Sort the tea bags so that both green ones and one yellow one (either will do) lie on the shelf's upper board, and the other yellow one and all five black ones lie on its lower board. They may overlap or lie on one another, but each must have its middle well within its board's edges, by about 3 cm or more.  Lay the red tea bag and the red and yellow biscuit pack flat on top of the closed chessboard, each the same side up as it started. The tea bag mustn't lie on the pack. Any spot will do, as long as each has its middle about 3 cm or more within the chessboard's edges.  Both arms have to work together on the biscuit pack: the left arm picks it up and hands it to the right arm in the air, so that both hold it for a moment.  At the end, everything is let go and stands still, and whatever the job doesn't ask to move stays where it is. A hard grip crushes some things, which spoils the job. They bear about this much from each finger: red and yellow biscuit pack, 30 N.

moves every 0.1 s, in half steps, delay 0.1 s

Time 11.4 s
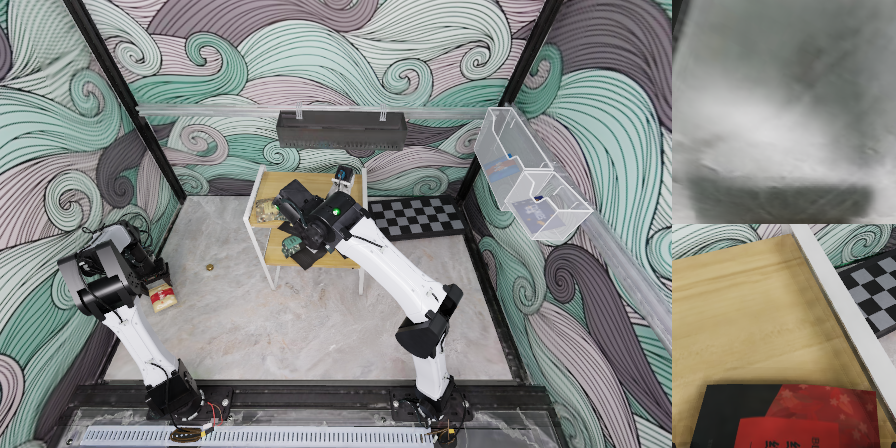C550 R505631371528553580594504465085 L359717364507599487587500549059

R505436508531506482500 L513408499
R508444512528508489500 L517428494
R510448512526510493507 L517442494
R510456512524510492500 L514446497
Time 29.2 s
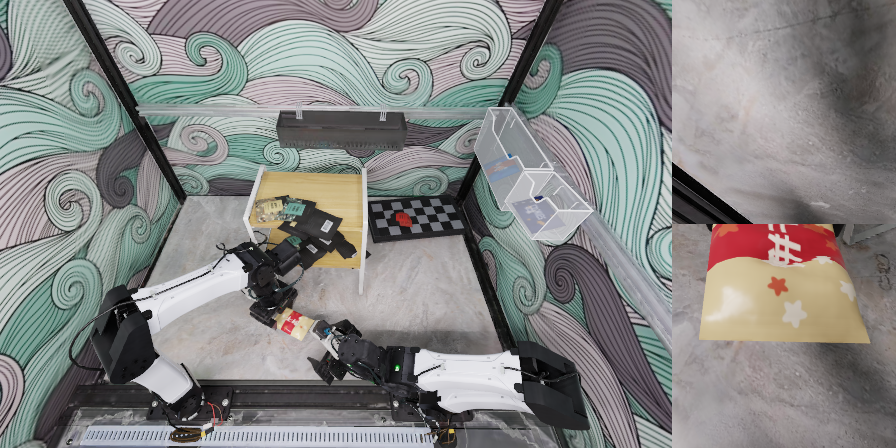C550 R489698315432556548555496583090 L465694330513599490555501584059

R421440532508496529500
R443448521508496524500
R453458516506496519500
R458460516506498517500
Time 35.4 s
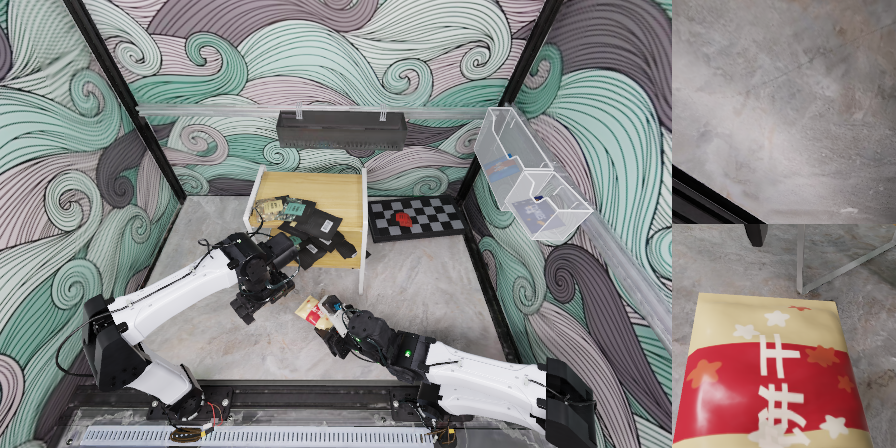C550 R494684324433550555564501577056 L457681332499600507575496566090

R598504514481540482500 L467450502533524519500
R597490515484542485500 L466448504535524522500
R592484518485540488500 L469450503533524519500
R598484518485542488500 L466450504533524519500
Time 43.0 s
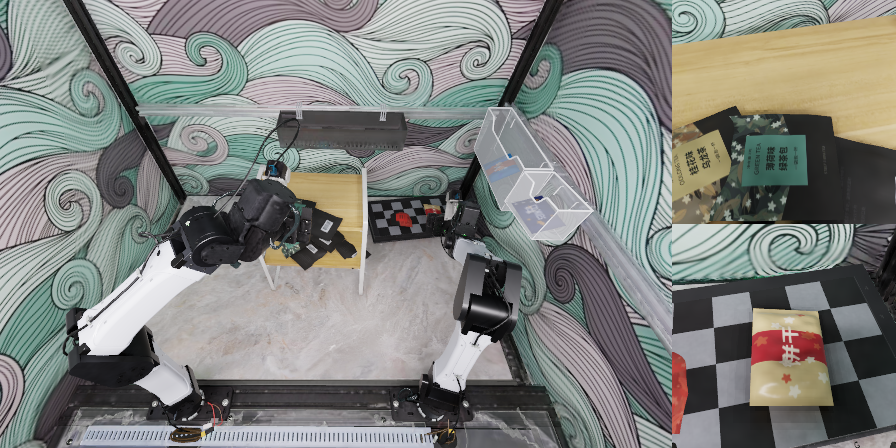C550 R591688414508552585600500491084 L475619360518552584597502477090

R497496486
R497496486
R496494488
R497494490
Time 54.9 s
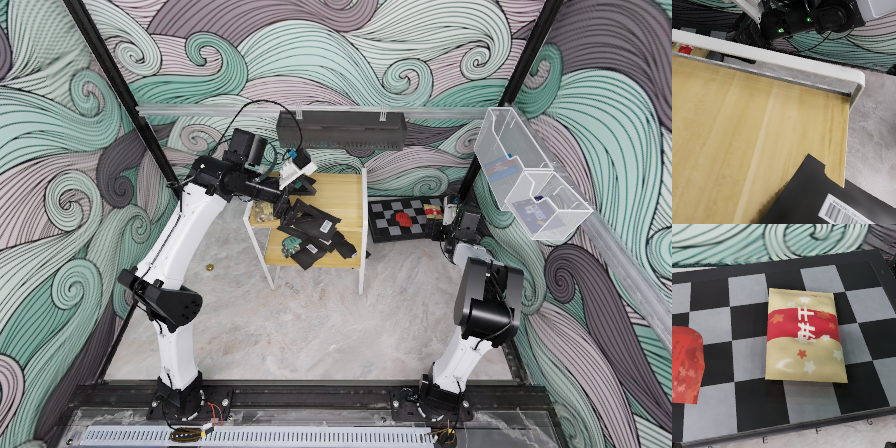C550 R587689409502554584600501497079 L491628370586550508515489402090

R414468467509460499494 L494472453538502506500
R412476467508460501494 L494484459536500507500
R411482464506458500494 L494492466535498509500
R410484461506458502494 L497498469534498511500
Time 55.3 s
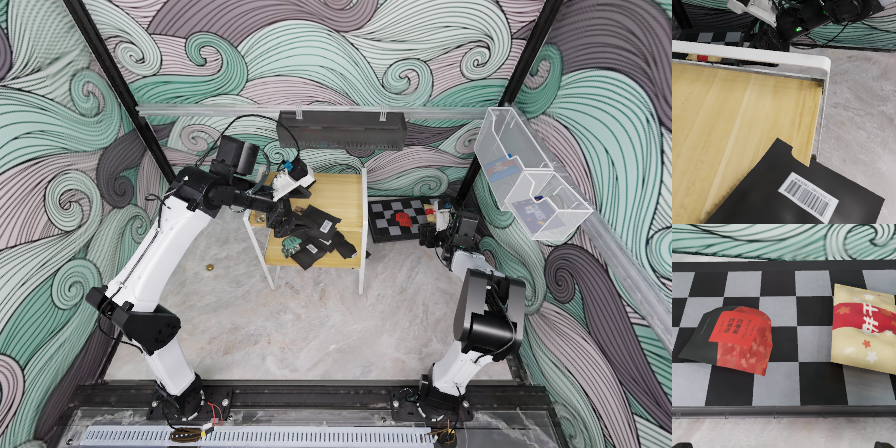C550 R577687404488551585599502513071 L488624363583552518516507402090

R414486461506460502494 L498500471530498511500
R411484460506458502494 L496496471532498512500
R408486456504456501494 L494496470534498513500
R413490458502460501494 L494498470532498512500
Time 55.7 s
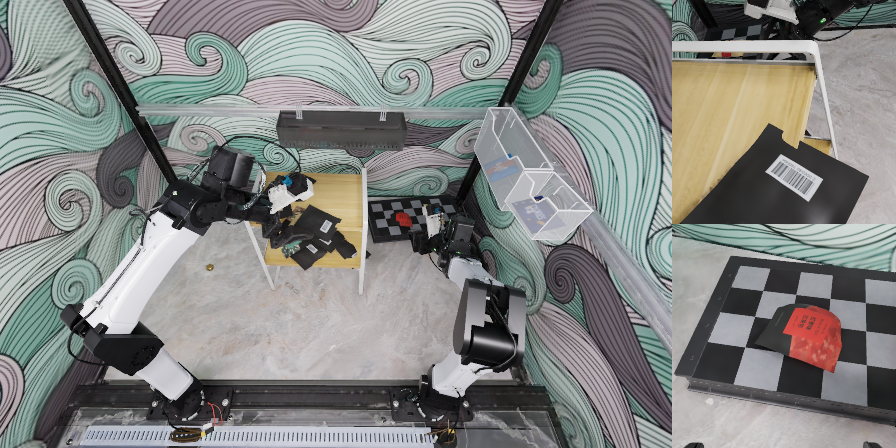C550 R566685398472548583595502531062 L486624358579554528518524405090

R411492453501458503494 L494500472534498511500
R408496448499458502494 L494504476536496512500
R416498451499460502494 L497506480532496512500
R413498448499460502494 L501504487532494510500
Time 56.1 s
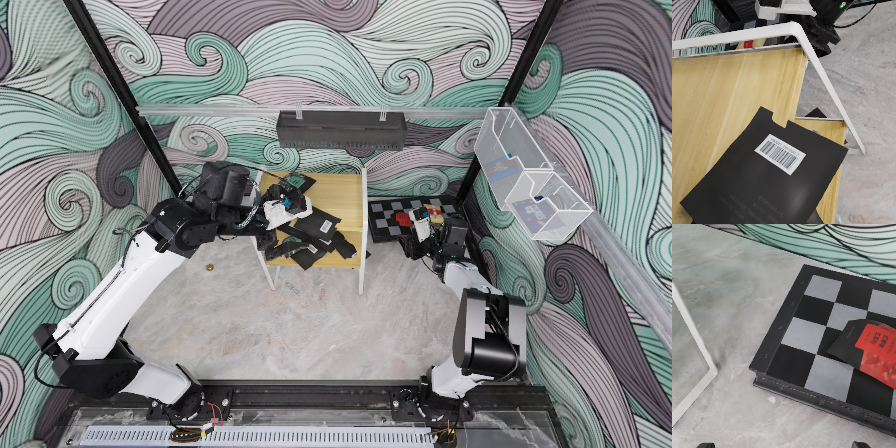C550 R554683393457546578588501548053 L484624353574554539517541411090

R412498445499458504494 L501506492534492511500
R417500447497460503494 L502510494531492510500
R413498448497460503494 L503508497534492511495
R411498447497460503494 L502504501539490510495
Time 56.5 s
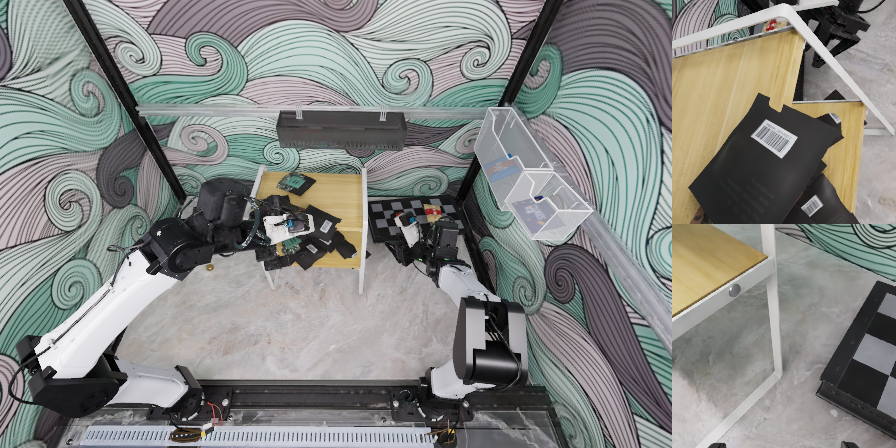C550 R542681387443544569577500563044 L482626350569552550516556419089

R424500452497466503494 L504504501533490508494
R438502461497476503494 L503504503536488507494
R451506471495488502494 L502504505541486509494
R451506477495492502494 L503510503547486511494
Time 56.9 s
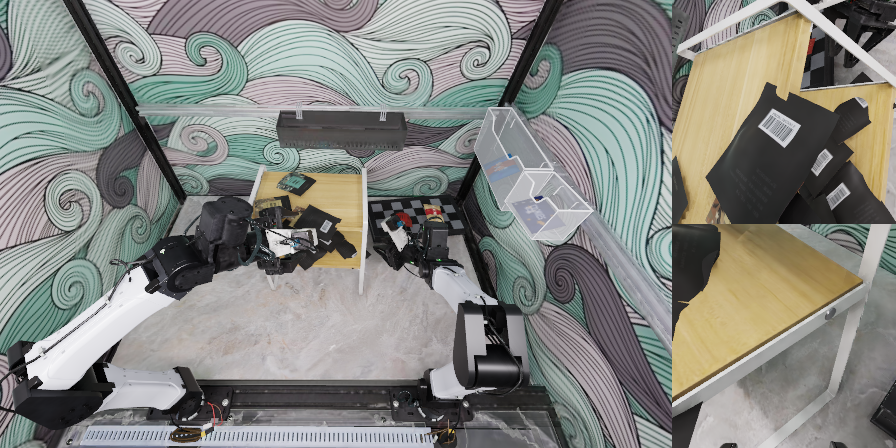C550 R532681382433543561567500574035 L482628349563547562515570431080

R453502484496496500494 L502508505549484512494
R456498492497502501494 L501504509551482511494
R459498495497504501494 L500502511554480510494
R474498496497506501494 L500500511554482510494
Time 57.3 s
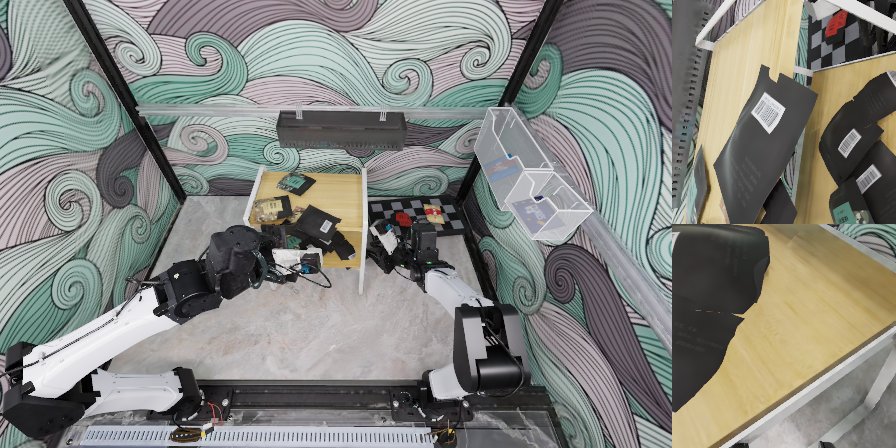C550 R524681379431544558564500577026 L482633348554538575511585449072

R485498499497504501494 L498496510555482508494
R517494500497500503494 L499490508551482507494
R547490501497500503494 L500488504550484504494
R558488501497498503494 L501482503540486500494
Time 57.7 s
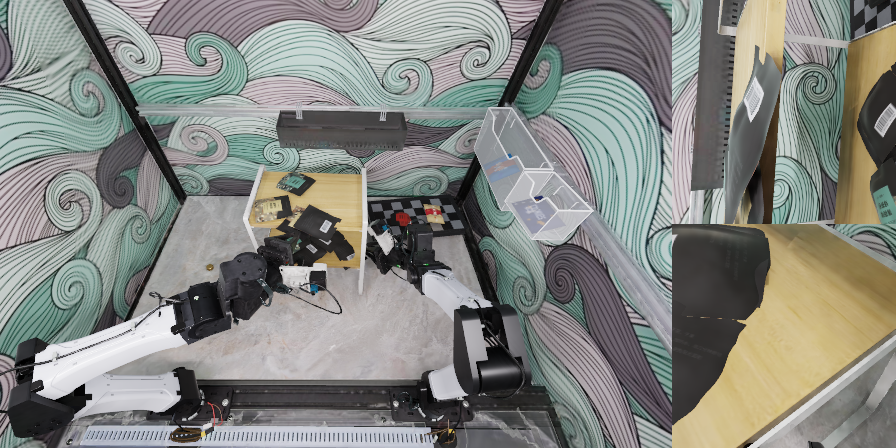C550 R524682379432544559566500575017 L481638349545523586505596472063

R566490512497506501500 L502480501529492498494
R561490521497512501500 L503474499517496494494
R551492524497514501500 L505480498509500493494
R557498530496520500513 L508492495504502495495
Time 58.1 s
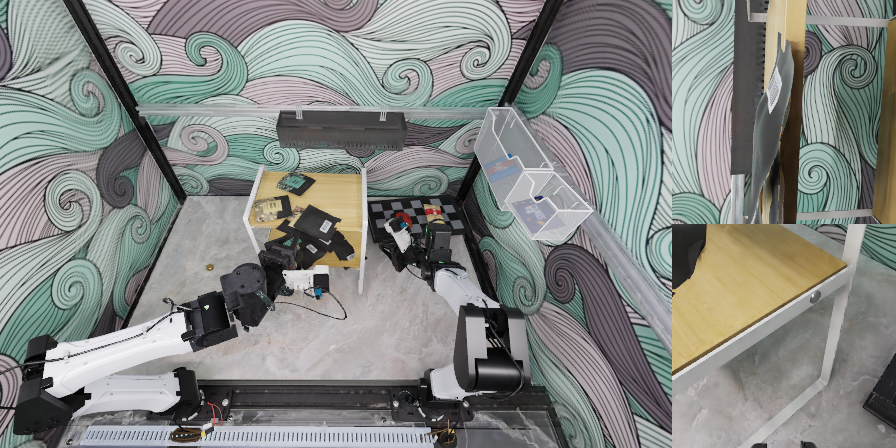C550 R536681382437544564571500570013 L480636351540511591504599486054

R566504540493528502513 L509500493501504496500
R565508544491530501507 L511502493501506496500
R571508550491536501512 L512502492501506496500
R576504554494538500512 L512504492501506496500
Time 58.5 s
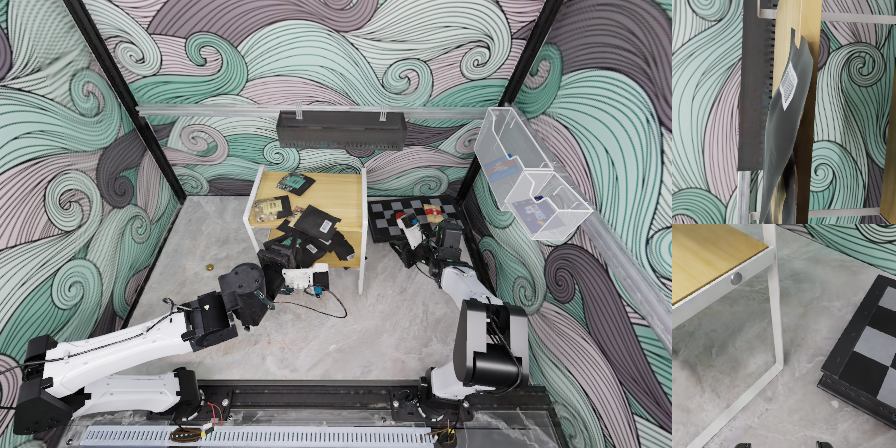C550 R546682386445545570579501561028 L480634351539509592505599488051

R573502551496536500507 L512506492499506497500
R578502553496540500513 L512506492499506497500
R582504555496542500512 L512506492499506497500
R576502553496538500506 L512506492499506497500
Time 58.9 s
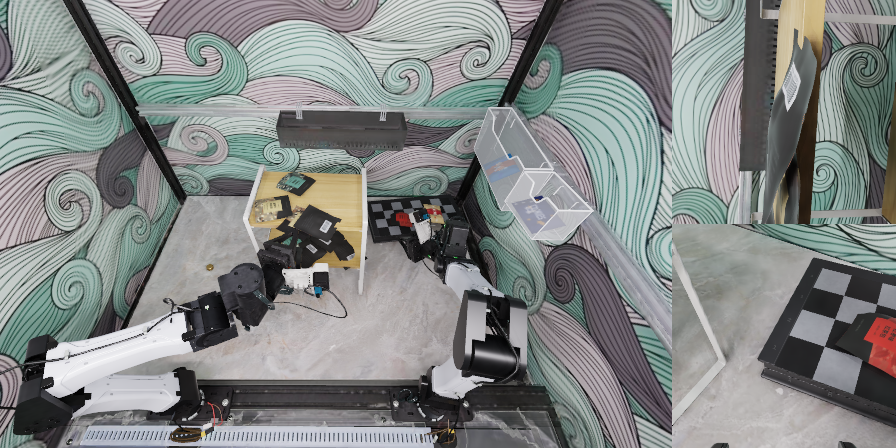C550 R556684392458547578589502546046 L480634351539509592505599488051

R582502555496540499512 L512506492499506497500
R584502555496542499512 L512506492499506497500
R576502553496540500507 L512506492499506497500
R583504553496542500513 L510506491499506497500
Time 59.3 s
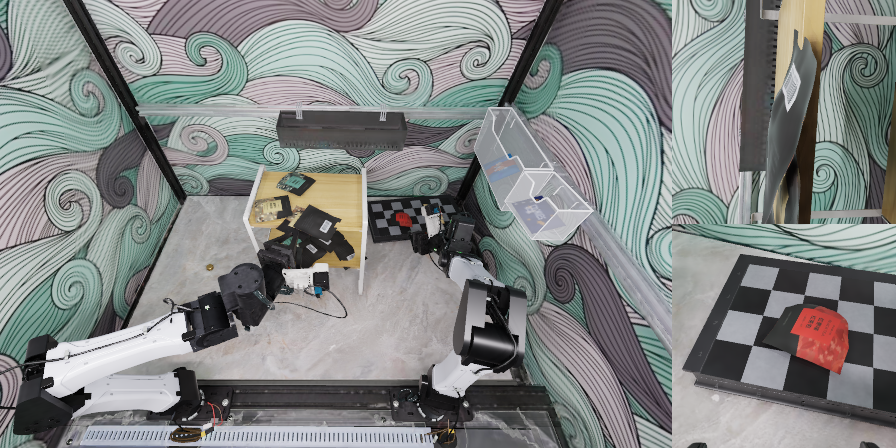C550 R568685399474549583595501530060 L480634351539509592505599488051

R581504550497542501512 L508506495
R580504548497540501506 L506502496
R559502535497530501500 L503500497
R550500532497526501513 L503500497
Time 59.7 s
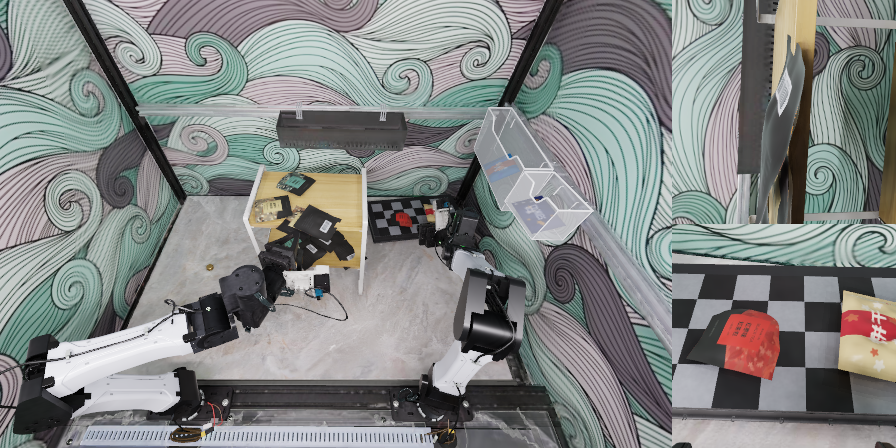C550 R578686405489551585599501513072 L480635350540509591505599488051

R544500530500524500513 L503500497
R542502529497522501506 L503500497
R541506526497520501500 L503500497
R536502522497518501500 L503500497
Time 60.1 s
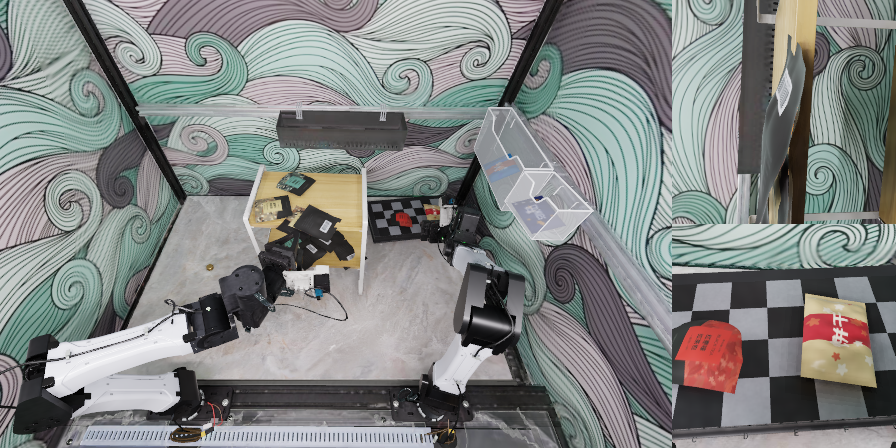C550 R583686408497551586600500504085 L480635350540509591505599488051

R531504520497516501500
R527504519497516501500
R527506519497516501500
R528506517497516503500
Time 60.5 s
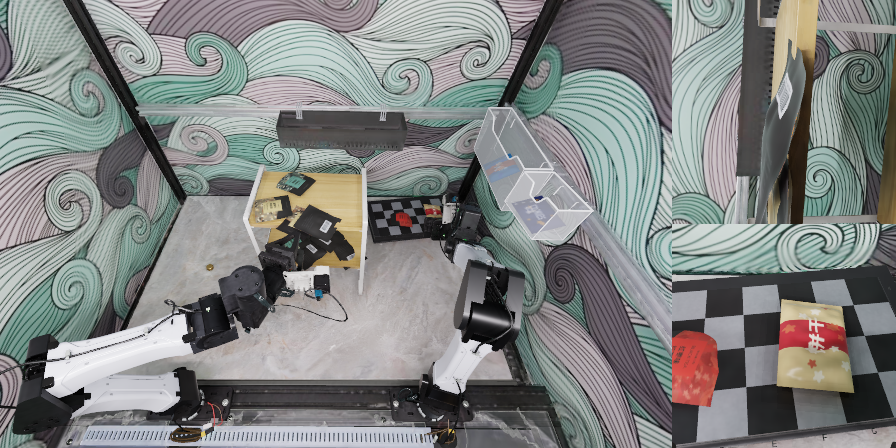C550 R587686410502551586600499498085 L481635350541509591506599488051

R524504516497512503500
R518504513497510503500
R514506509497508501500
R510508508497506503500
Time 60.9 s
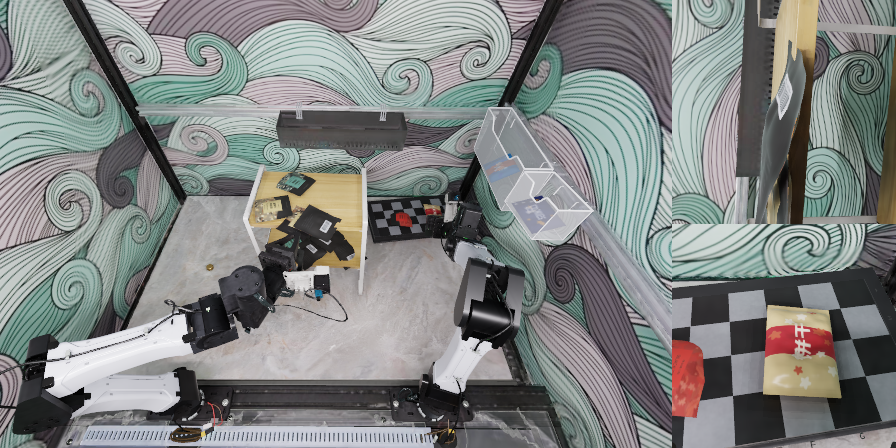C550 R589686412504551586600500495085 L481635350541509591506599488051

R508510507497506503500
R508510507497506503500
R508510507497506503500
R508510507497504503500
R508510507497504503500
R508510507497504503500
R508510507497506503500
R508510507497506503500
R506506507
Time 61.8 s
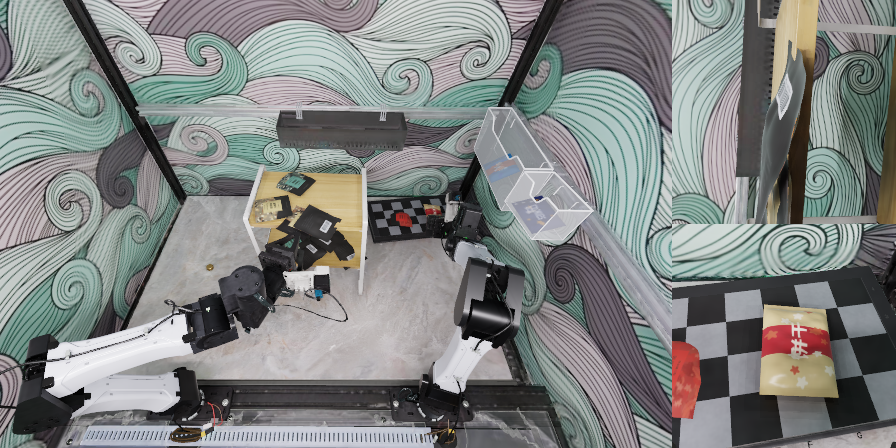C550 R589686412505551586600500494085 L481635350541509591506599488051

R506502507
R504500506
R504500506
R504500506
R504500506
R504500506
R502502505
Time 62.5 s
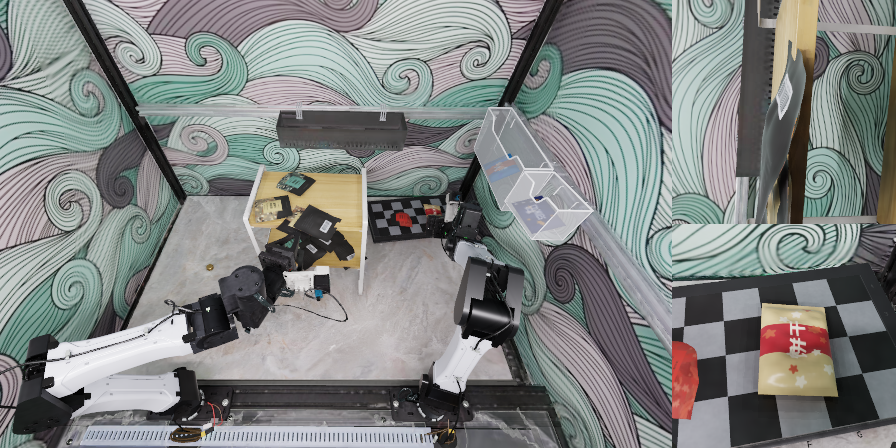C550 R590686412505551586600501493085 L481635350541509591506599488051

R501506503
R500506500
R500506500
hold
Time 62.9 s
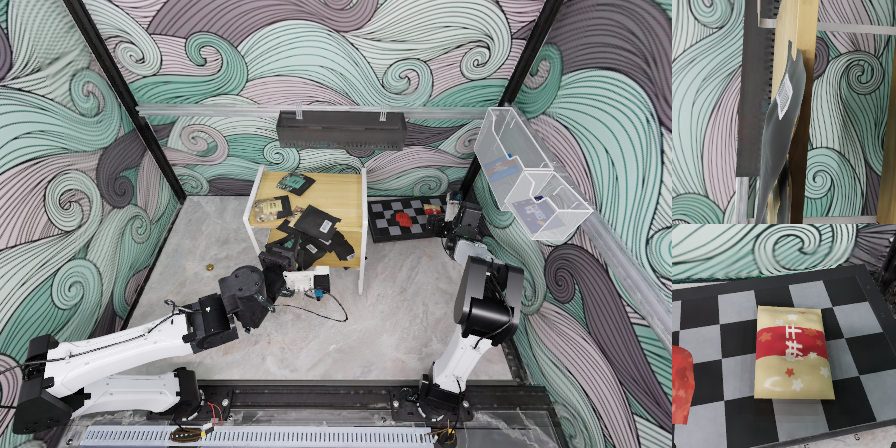C550 R590687412506552585600501492085 L481635350541509591506599488051

hold
L502500516502496505500
L507500533505492508500
L510500547506488513500
L511498556508486514500
L508486559510486512500
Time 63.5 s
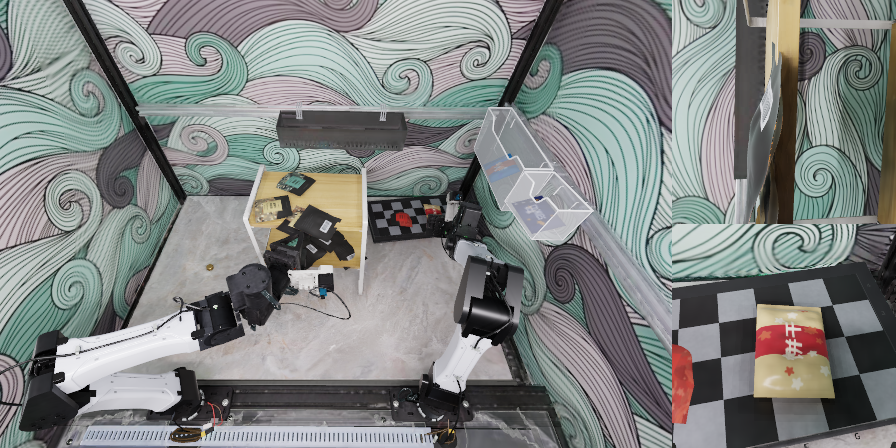C550 R590687413506552585600501492085 L483638353539510592501599488051

L506476558514486509500
L503474542511490506500
L501476526507494503500
L499476515506496500495
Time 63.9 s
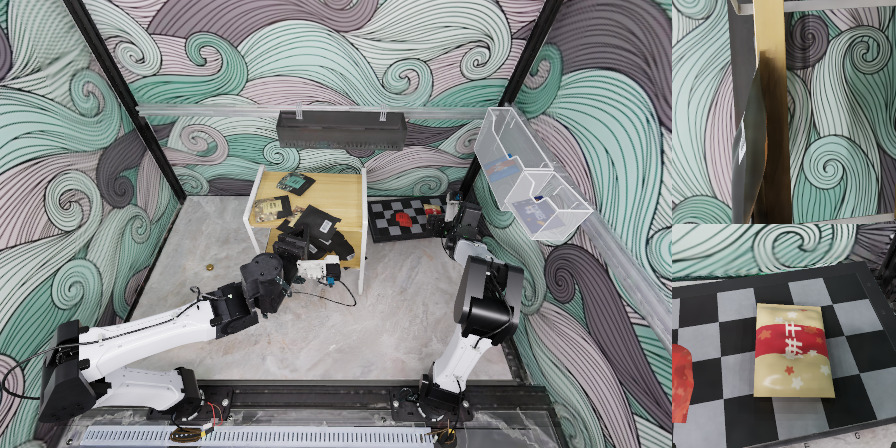C550 R590687412506552585600501492085 L484639359534510594495600491051

L498476512505496498495
L498478512505496498494
L498480512505496498494
L498480512503496497494
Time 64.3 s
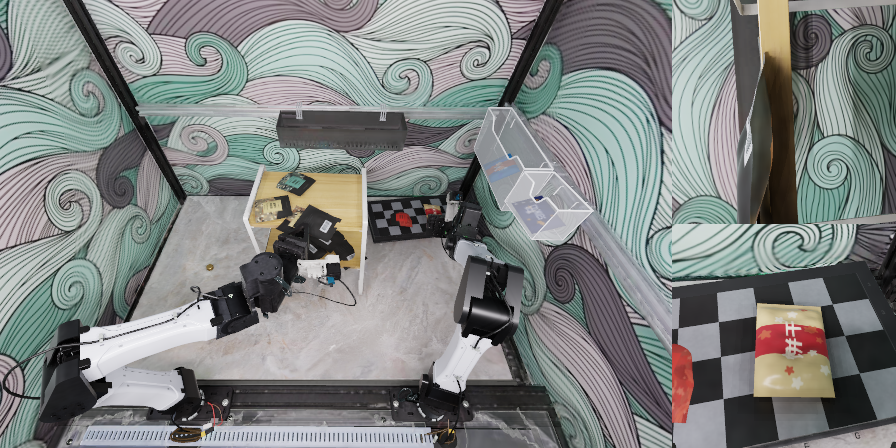C550 R590687412506552585600501492085 L484638360534509594495600492044

L498482512503496499494
L498484512503496499494
L498484512503496499494
L498484512503496499494
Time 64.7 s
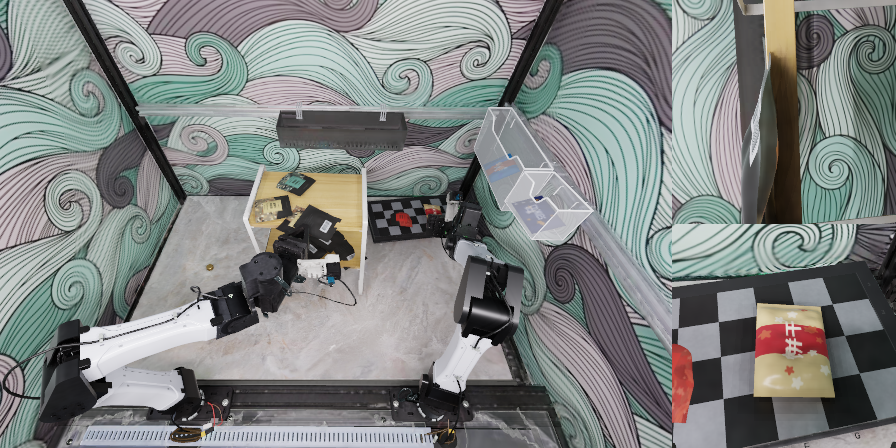C550 R590687412506552585600501492085 L484638360534508594496600493035

L498484512503496499494
L498484512503496499494
L498488510503496499494
L499494508502496501494
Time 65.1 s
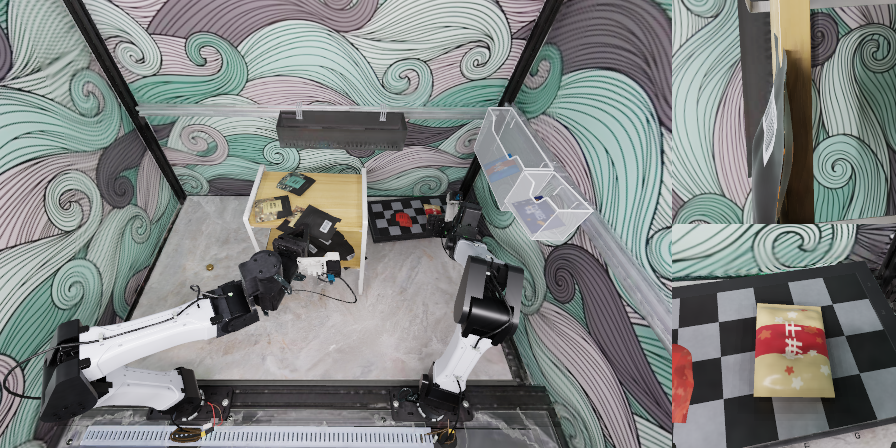C550 R590687412506552585600501492085 L484636360533507594496600493026

L499500504500498500494
L499500504500498500494
L497498501500498500494
L497498501500498500494
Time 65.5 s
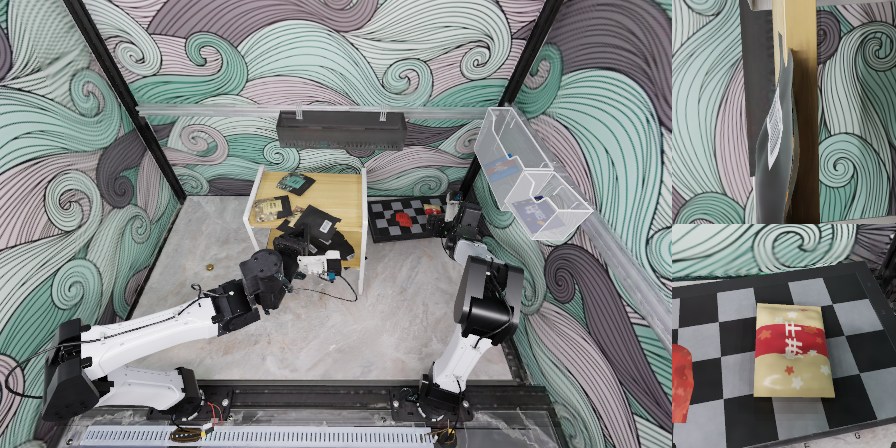C550 R590687412506552585600501492085 L484636361533507594496600494018

L497498501500498500494
L499498502500498500495
L499498502500498500495
L499498502500500500495
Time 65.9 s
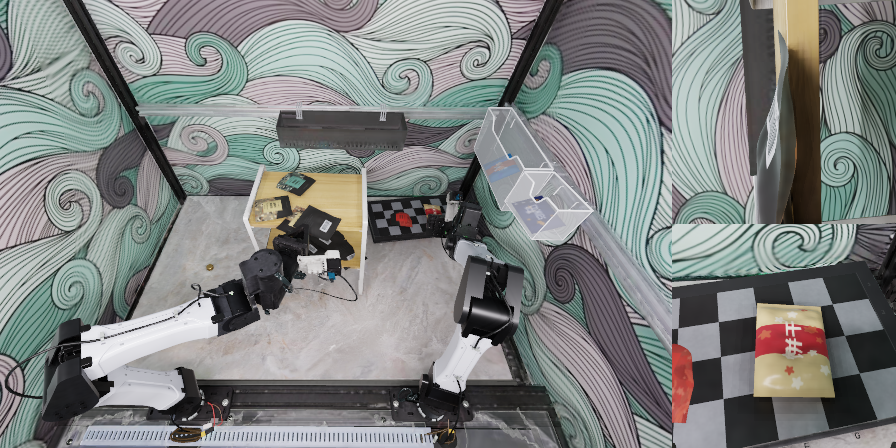C550 R590687412506552585600501492085 L484636361533507594496600494009

L499502502500500500495
L499502502499500502495
L500502500499500502495
L500502500499500502507
L504494500495500485500
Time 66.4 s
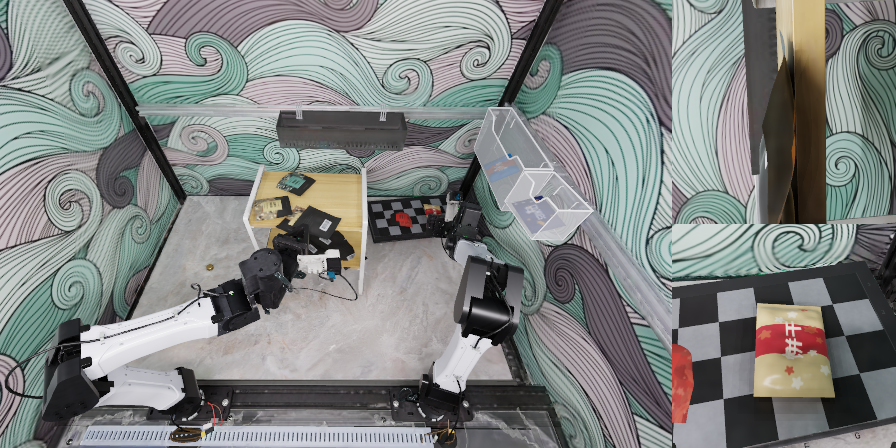C550 R590687412506552585600501492085 L484635361532507594496600494007

L509488499492498471500
L511480500486498458500
L513480499484498451500
L516484498482498451500
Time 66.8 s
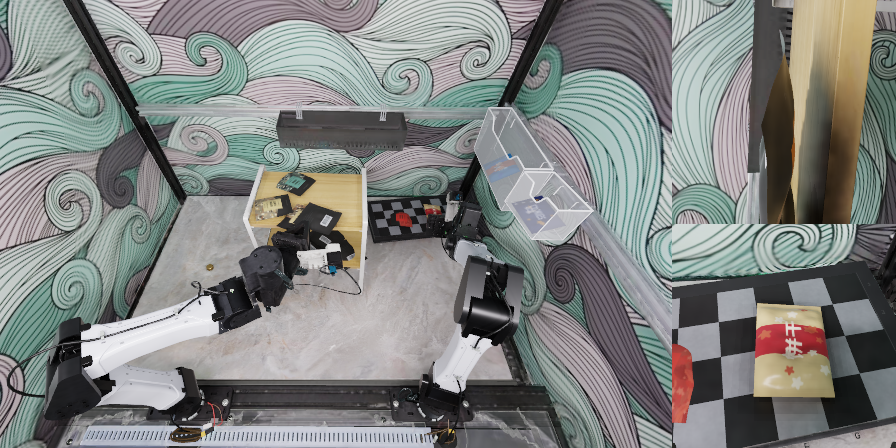C550 R590687412506552585600501492085 L484632362532505595509599492007

L519490494482498452500
L535498492484500468500
L547502488489500483500
L538506491492500493500
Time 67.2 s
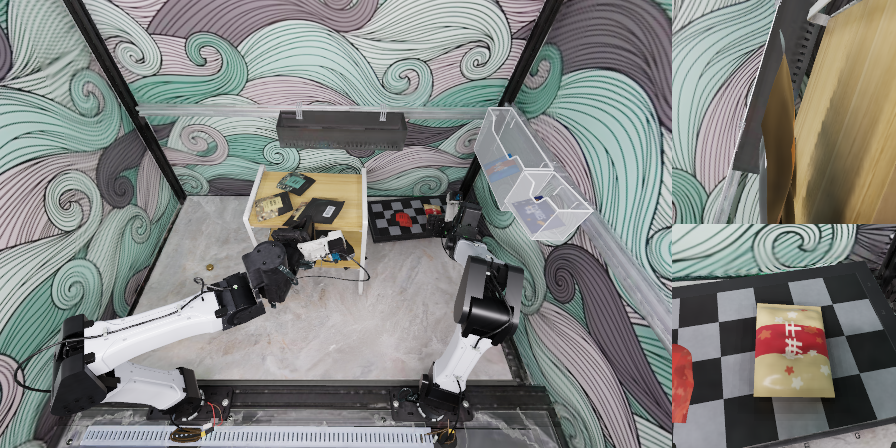C550 R590687412506552585600501492085 L488628362532503595531594487007

L533508491
L527504491
L525500490
L521486484502502518500
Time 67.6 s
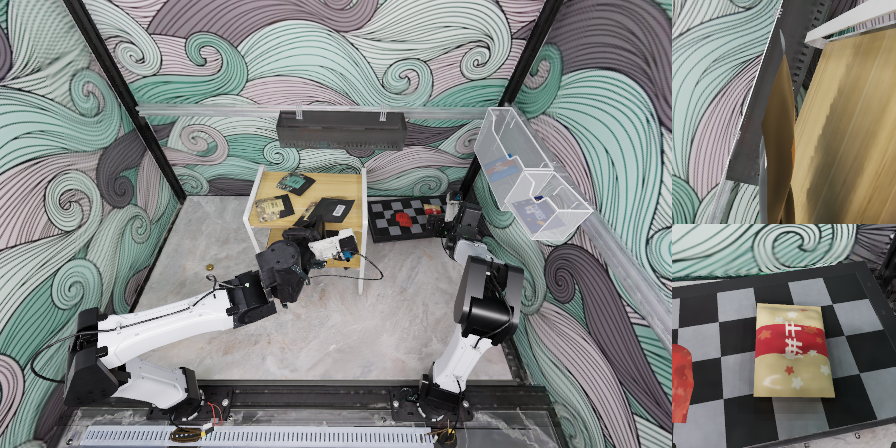C550 R590687412506552585600501492085 L493627361532503595533593486007

L515474482506504534500
L510478485507504533500
L507494488503504525500
L505518493499502519500
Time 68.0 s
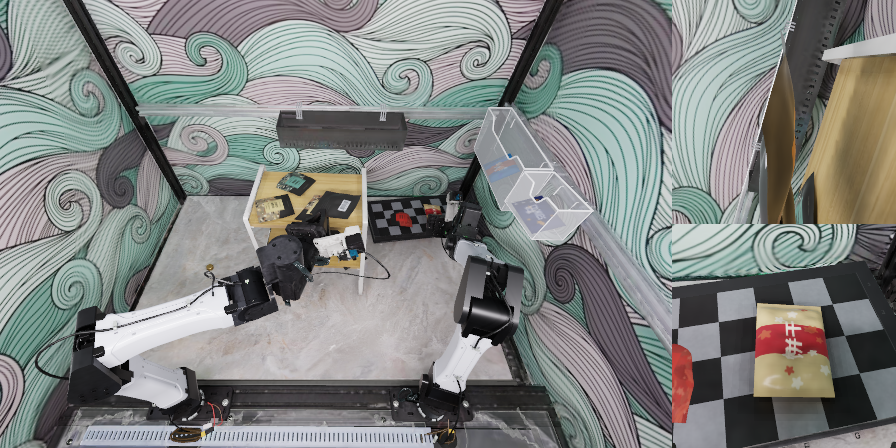C550 R590687412506552585600501492085 L495621360533502595527596489007

L505522493496502516500
L505520493496502511500
L505516493496502509500
L505514493497502507500
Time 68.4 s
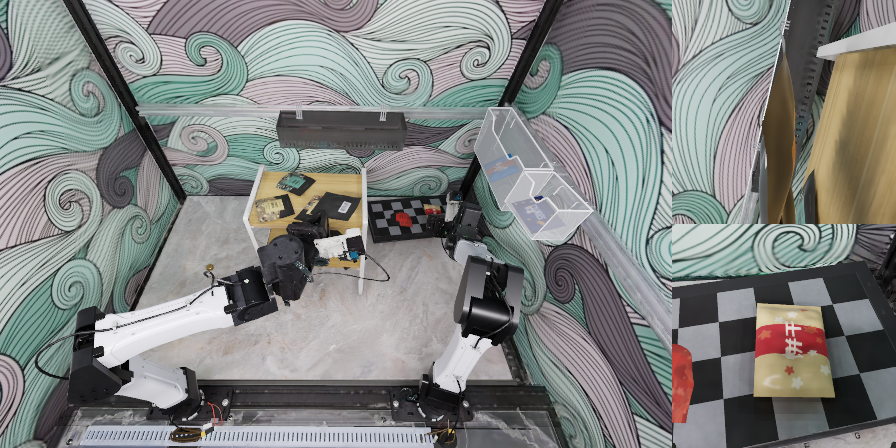C550 R590687412506552585600501492085 L495622359533503594522597489007

L505512493498502506500
L505512493498502506500
L505512493498502506500
L505512493498502506500
L505512493498502506500
L504510495498502506500
L503510497
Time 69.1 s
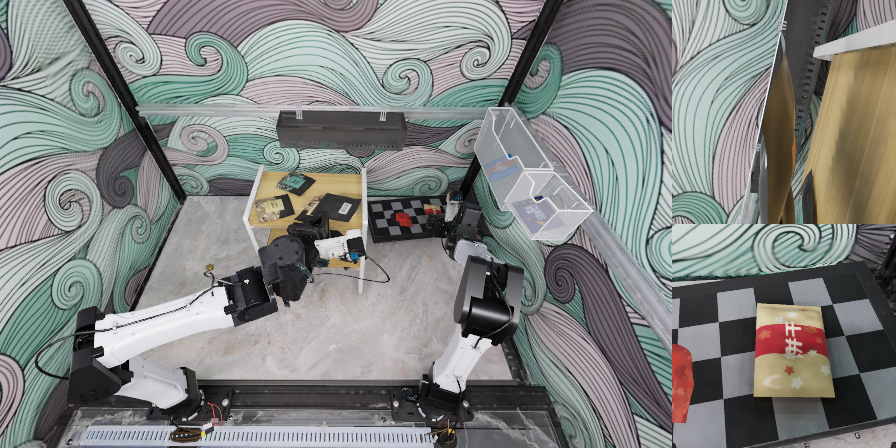C550 R590687412506552585600501492085 L495622359533504594521597488007

L503508499
L501506498
L501504498
L501504498
L501504498
L501504498
L503504499
L503504499
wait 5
L500514472501504509500
L498526444502508518500
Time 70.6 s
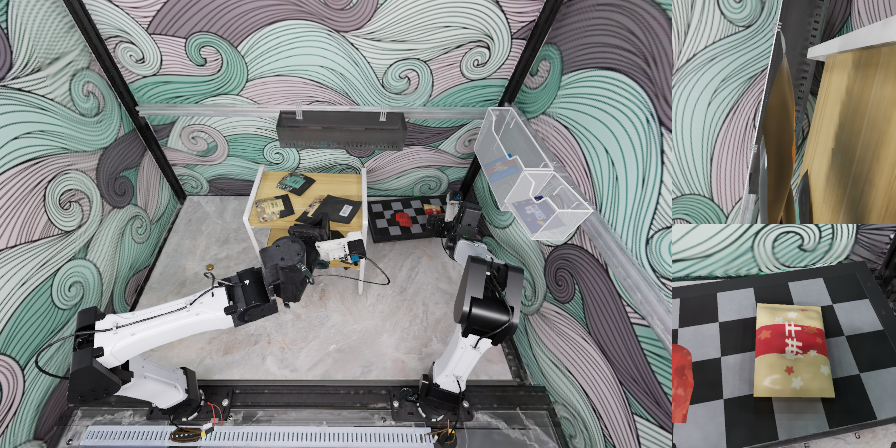C550 R590687412506552585600501492085 L496623358533505594519597488007

L494536421503510525500
L486522441504506519500
L478516447504502519500
L478522445505502521500
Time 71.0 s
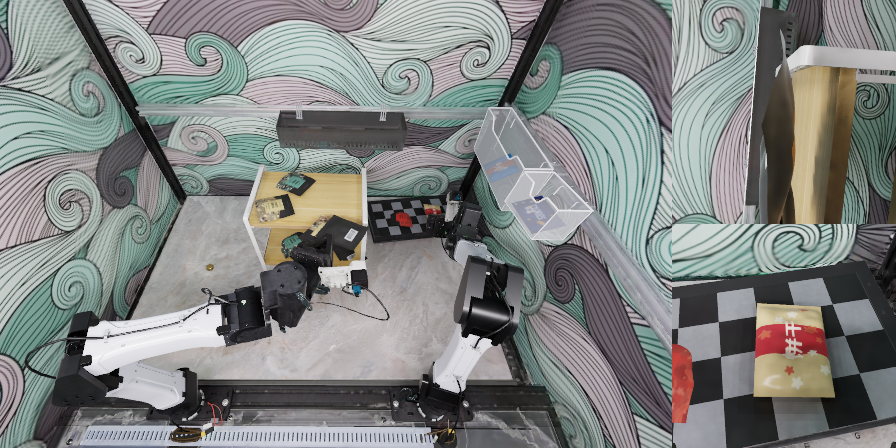C550 R590687412506552585600501492085 L498628347540508591508599487007

L477538436505504526500
L481558443502504522500
L477572464500500517500
L477570483498496512500
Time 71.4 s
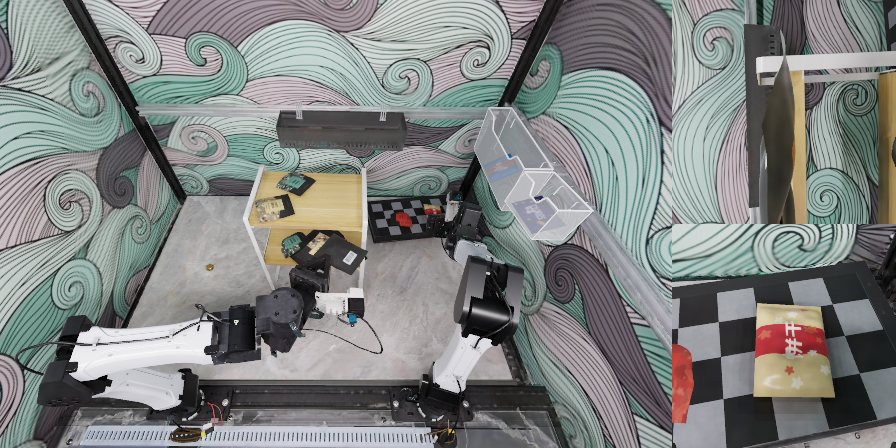C550 R590687412506552585600501492085 L497635337543512590496599489007

L479572494498496506500
L480568501497496497500
L482574508497496492500
L486542508496496488500
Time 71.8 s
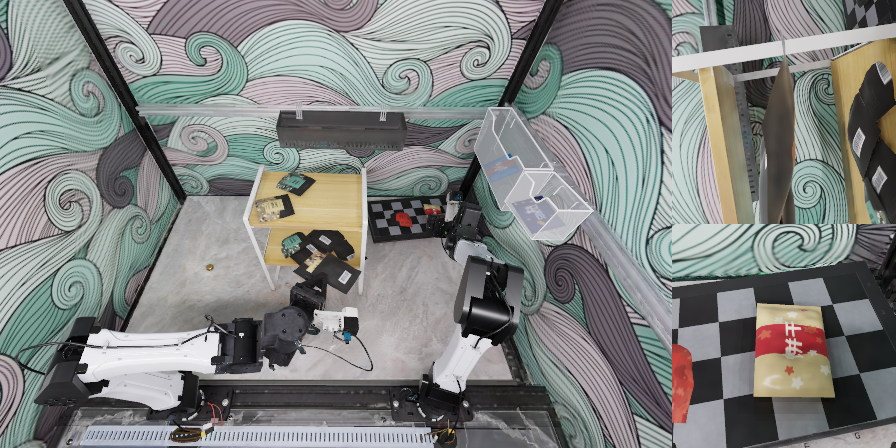C550 R590687412506552585600501492085 L494650335541518589485598487007

L490532526498496484500
L492534544496496483500
L492544550494496487500
L495542562492498493500
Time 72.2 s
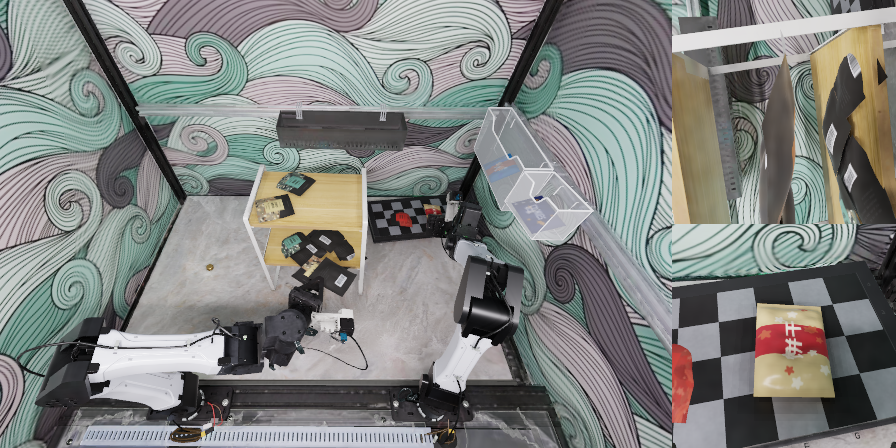C550 R590687412506552585600501492085 L492657339539519590487598486007

L502528569493500491500
L498520583493500491500
L502512556495502492500
L515504557497504492500
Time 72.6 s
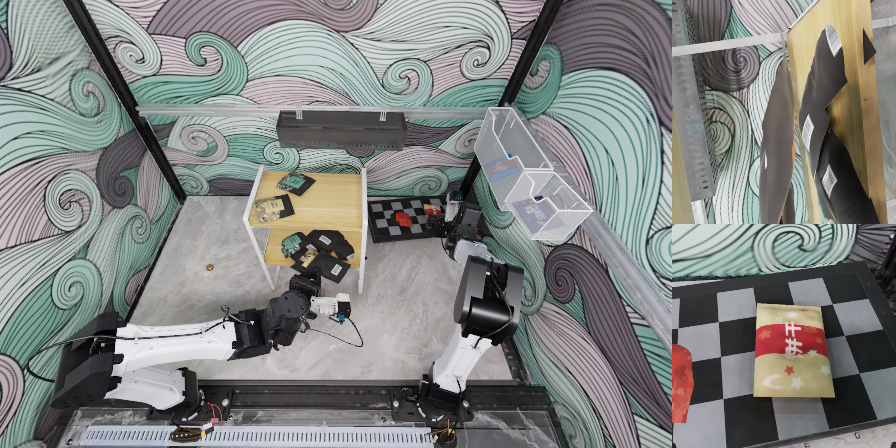C550 R590687412506552585600501492085 L490664350535523591486597480007

L523494564495506492500
L526490566497506492500
L524486578494504493500
L529488575493506495500
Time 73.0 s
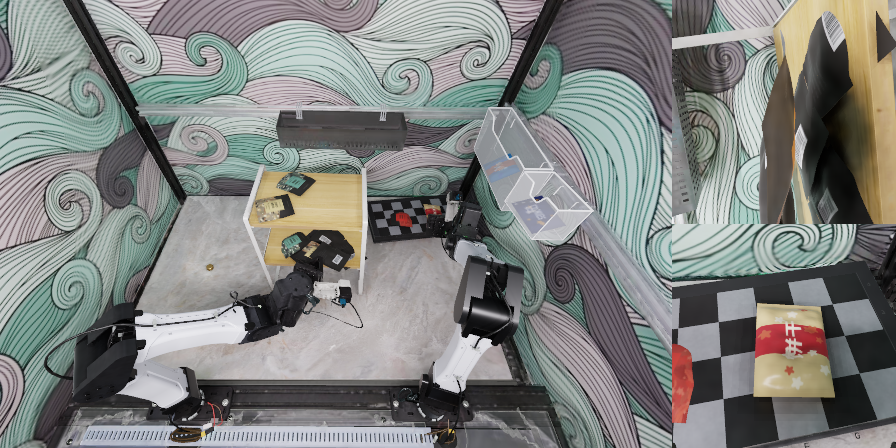C550 R590687412506552585600501492085 L491667360534527590486596477007

L529488565493506495500
L523502562492504499500
L523514562489506502500
L520526555486504503500
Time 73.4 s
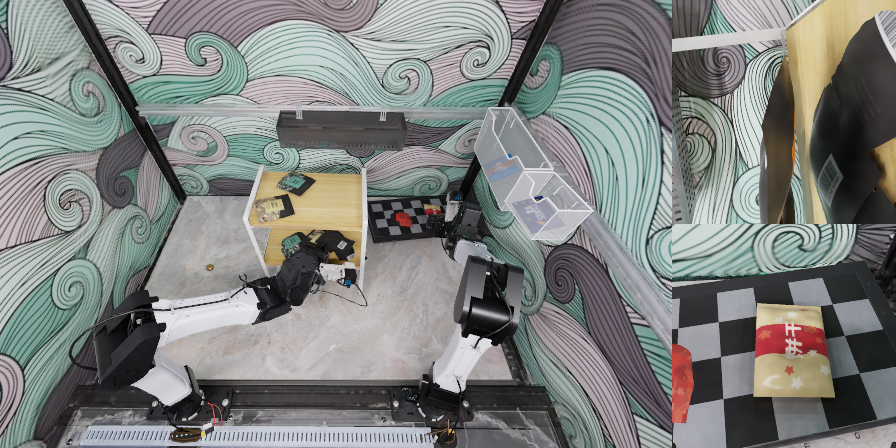C550 R590687412506552585600501492085 L495666371535529589487596474007

L516534542485504505500
L509528521489504502521
L505514508494504500521
L502502507497502497514
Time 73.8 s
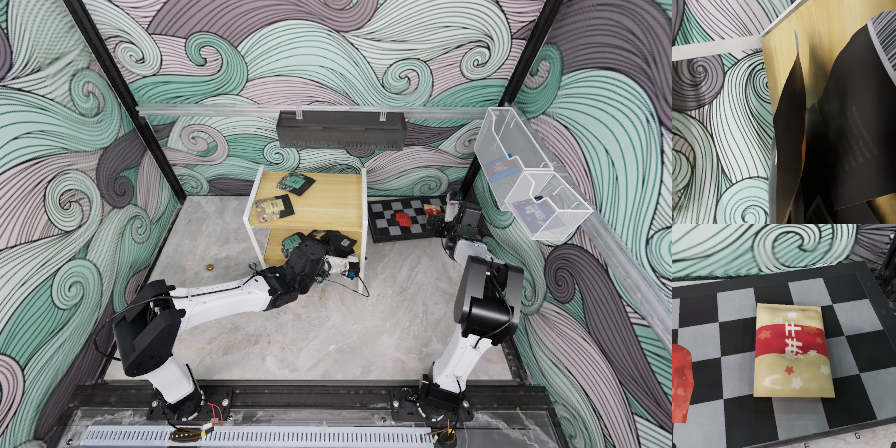C550 R590687412506552585600501492085 L497671377534536587483593468021

L499496508
L499496508
L499496508
L493494485
L490492460
L489494462
